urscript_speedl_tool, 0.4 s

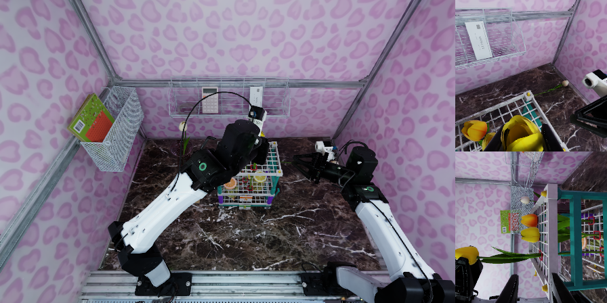R 229 546 403, -86 13 49, 14 99 -1, 29. L 94 438 407, 51 37 78, 85 -10 -51, 29. Camera 886, -1 77 63, 100 1 0

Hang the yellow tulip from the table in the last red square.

speedl(in_tool([0.000, 0.000, 0.000, 0.00, 0.00, 0.00]), a=5) # right
rq_move(174) # right
speedl(in_tool([-0.023, -0.006, 0.007, 0.00, 0.01, 0.00]), a=5) # left
rq_move(191) # left
